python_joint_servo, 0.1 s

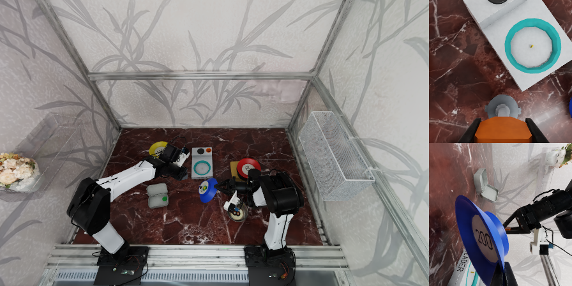R joints 12 109 25 67 -73 -105, 273 -87 103, 9 99 -8, 3 8 100, 3. L joints -31 99 69 -32 -1 -1, 356 93 95, 40 -22 -89, -50 -87 -1, 43. Camera -107 -85 905, 63 1 -78, 1 -100 -1
right.servo_j([0.210, 1.895, 0.438, 1.165, -1.278, -1.826])
right.gripper.move(0.003)
left.servo_j([-0.549, 1.728, 1.198, -0.559, -0.014, -0.018])
left.gripper.move(0.043)

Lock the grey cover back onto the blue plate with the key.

right.gripper.move(0.000)
left.servo_j([-0.546, 1.688, 1.150, -0.513, 0.020, -0.061])
left.gripper.move(0.000)
